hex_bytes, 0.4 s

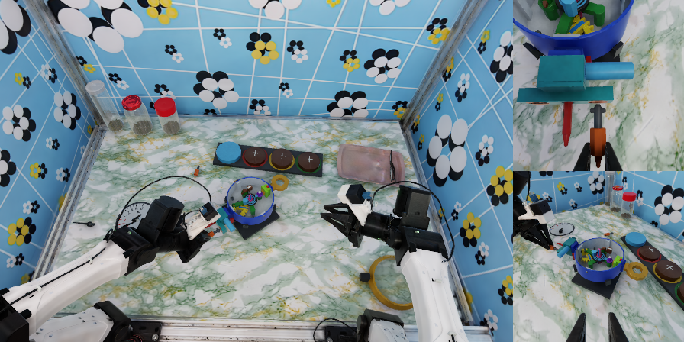R 174 671 339, -82 33 46, 49 0 87, 19. L -131 793 328, 54 76 37, 57 0 -82, 12. Camera 884, 1 83 56, 100 -1 0

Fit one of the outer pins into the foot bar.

800800800800800800CE38597FF8488228117F9FFF
